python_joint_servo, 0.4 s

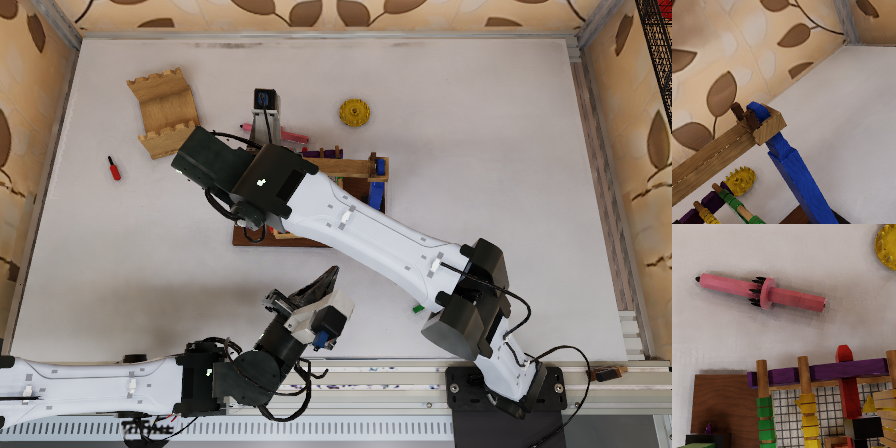R joints 60 124 125 -65 36 54, 336 81 218, 68 1 -74, -2 -100 -3, 10. L joints -87 71 27 38 -53 20, 152 -11 230, 83 -55 -7, -53 -73 -43, 0. Camera 7 -18 856, 33 0 -94, 0 -100 0
right.servo_j([1.048, 2.171, 2.175, -1.137, 0.621, 0.944])
right.gripper.move(0.010)
left.servo_j([-1.517, 1.244, 0.467, 0.658, -0.924, 0.350])
left.gripper.move(0.000)

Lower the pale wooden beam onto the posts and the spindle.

right.gripper.move(0.000)
left.servo_j([-1.563, 1.056, 0.434, 0.342, -0.993, -0.163])
